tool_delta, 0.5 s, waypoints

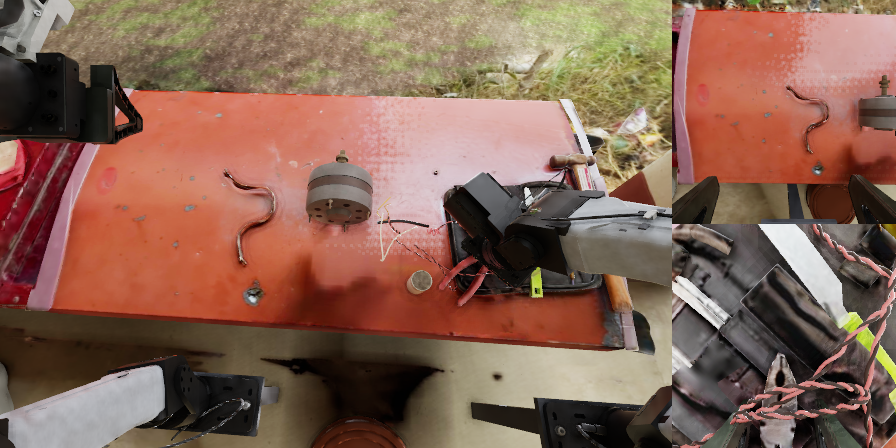R 255 563 215, 26 91 32, 71 5 -71, 46. L -270 266 255, 3 88 48, 100 -1 -5, 92. Camera 575, -3 90 44, 100 4 0

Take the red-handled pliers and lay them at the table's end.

R502493498502499501499
